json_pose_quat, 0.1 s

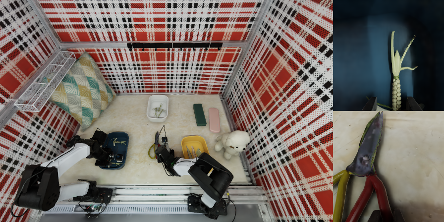R 276 -49 15, 67 27 -69, 28 -95 -10, 13. L 177 262 23, 1 -19 -98, -100 0 -1, 29. Camera -72 -103 892, 61 5 -79, 8 -100 0
{"right": {"position": [0.276, -0.049, 0.015], "rotation": [0.102, -0.914, -0.110, -0.378], "gripper": 0.013}, "left": {"position": [0.177, 0.262, 0.023], "rotation": [0.067, 0.702, -0.706, 0.072], "gripper": 0.029}}

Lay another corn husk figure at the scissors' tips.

{"right": {"rotation": [0.102, -0.914, -0.111, -0.378], "gripper": 0.000}, "left": {"position": [0.167, 0.262, 0.010], "rotation": [0.081, 0.703, -0.704, 0.053], "gripper": 0.028}}
